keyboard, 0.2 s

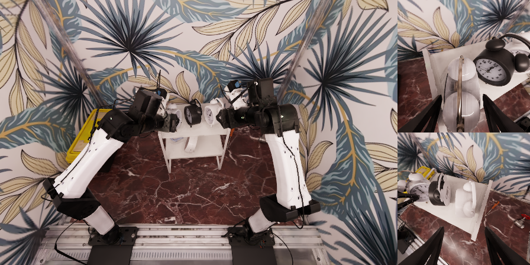R 108 455 444, -44 64 63, 87 13 47, 68. L -115 498 459, 34 64 69, 94 -14 -32, 69. Camera 889, 1 78 62, 100 -1 0

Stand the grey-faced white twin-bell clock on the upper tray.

L> a11 r20 s20
